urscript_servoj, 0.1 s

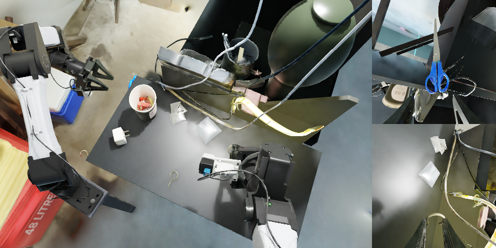R joints 20 71 35 -12 -18 -91, 288 -100 116, 50 51 -70, 69 26 68, 25. L joints 42 157 107 -90 54 -56, 338 383 -26, 21 -90 -38, 87 35 -35, 55. Camera 65 -83 807, 31 18 -93, 50 -87 0
servoj([0.3483, 1.2353, 0.6163, -0.2085, -0.3191, -1.5814]) # right
rq_move(185) # right
servoj([0.7394, 2.7428, 1.8624, -1.5628, 0.9450, -0.9809]) # left
rq_move(103) # left

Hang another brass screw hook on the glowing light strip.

servoj([0.1500, 1.1831, 0.5604, -0.1247, -0.6234, -1.7540]) # right
rq_move(197) # right
rq_move(101) # left
